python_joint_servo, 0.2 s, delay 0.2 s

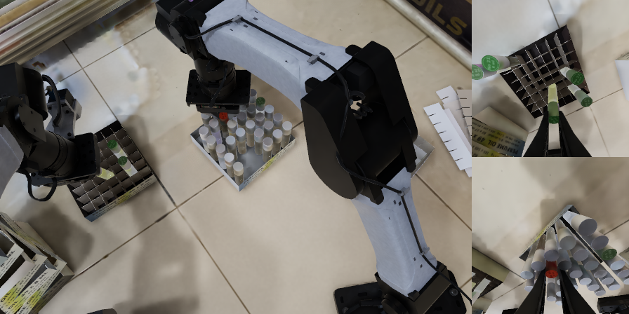R joints 32 127 111 -75 0 45, 360 -1 92, -1 -1 -100, -22 -98 1, 21. L joints 6 86 60 -54 6 5, 288 242 100, 17 -8 -98, 0 -100 8, 15. Camera 6 0 705, 40 -1 -92, -15 -99 -5
right.servo_j([0.567, 2.213, 1.945, -1.316, 0.008, 0.788])
right.gripper.move(0.021)
left.servo_j([0.099, 1.501, 1.041, -0.948, 0.103, 0.082])
left.gripper.move(0.015)

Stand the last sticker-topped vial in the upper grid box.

right.servo_j([0.567, 2.215, 1.940, -1.313, 0.008, 0.788])
right.gripper.move(0.008)
left.servo_j([0.049, 1.648, 1.177, -1.053, 0.030, 0.023])
left.gripper.move(0.011)
